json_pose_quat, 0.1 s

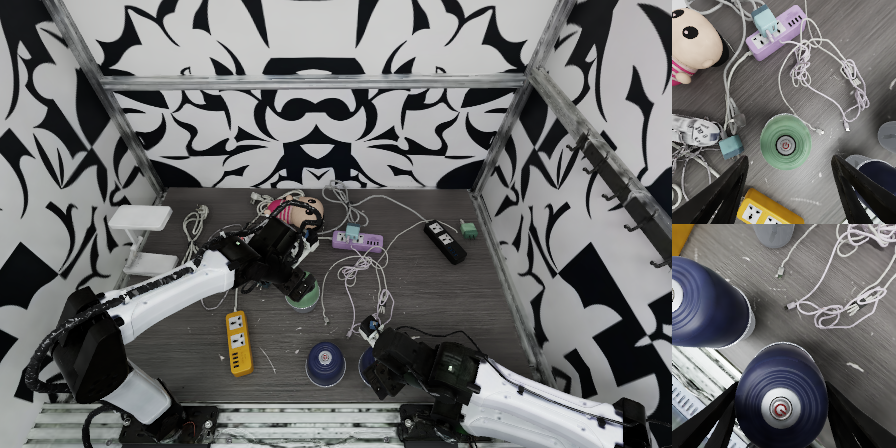R 107 -163 99, 36 32 -88, 66 -75 0, 81. L 294 34 160, 35 -33 -88, -68 -73 0, 88. Camera -124 -55 883, 63 -1 -78, -1 -100 1
{"right": {"position": [0.107, -0.163, 0.099], "rotation": [0.087, -0.907, -0.341, -0.231], "gripper": 0.081}, "left": {"position": [0.294, 0.034, 0.160], "rotation": [0.091, 0.901, -0.355, 0.231], "gripper": 0.088}}

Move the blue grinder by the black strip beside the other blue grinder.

{"right": {"position": [0.108, -0.162, 0.102], "rotation": [0.090, -0.906, -0.340, -0.237], "gripper": 0.068}, "left": {"position": [0.296, 0.034, 0.151], "rotation": [0.089, 0.903, -0.352, 0.230], "gripper": 0.090}}
